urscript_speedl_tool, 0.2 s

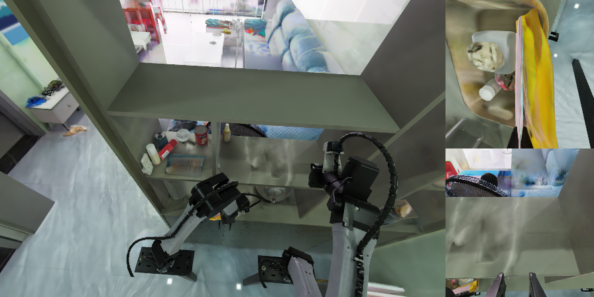R 334 514 334, 9 53 84, 100 -3 -9, 23. L 42 984 335, -8 95 31, 17 32 -93, 3. Camera 1127, 2 79 62, 100 -3 0

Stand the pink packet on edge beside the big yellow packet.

speedl(in_tool([0.000, 0.000, 0.000, 0.00, 0.00, 0.00]), a=5) # right
rq_move(190) # right
speedl(in_tool([0.002, 0.003, 0.084, -0.16, 0.02, -0.01]), a=5) # left
rq_move(255) # left
